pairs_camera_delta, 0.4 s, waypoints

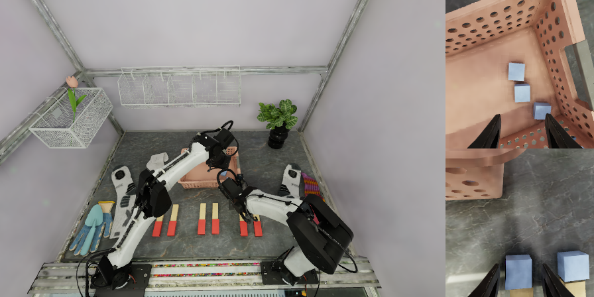R 84 241 798, 11 23 97, 99 -4 -10, 46. L -5 82 840, 17 39 91, 95 19 -26, 50. Camera 790, 0 -64 -77

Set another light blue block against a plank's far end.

R: position x=-1 y=-4 z=-5 rotation rx=-0.3 ry=-0.1 rz=+0.1 | L: position x=+1 y=-2 z=+10 rotation rx=+1.3 ry=+0.4 rz=+0.4 grip=+1
